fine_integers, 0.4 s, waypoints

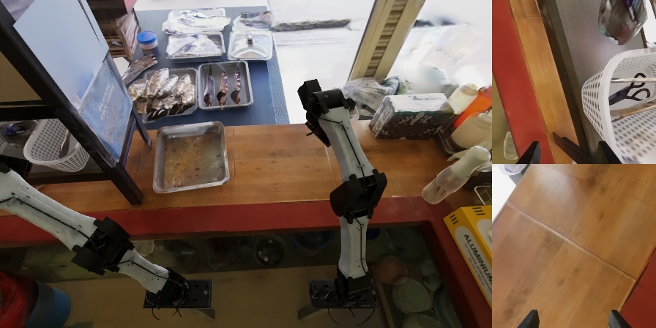R 448 -231 238, 32 -43 -84, -83 -55 -4, 54. L 211 606 365, 52 40 -76, 86 -22 46, 45. Camera -130 33 923, 56 1 -83, 0 -100 -1
44820,-23137,23759,24713,-13448,7464,5384,21139,60555,36539,21698,19278,10708,4470

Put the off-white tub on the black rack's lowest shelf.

done
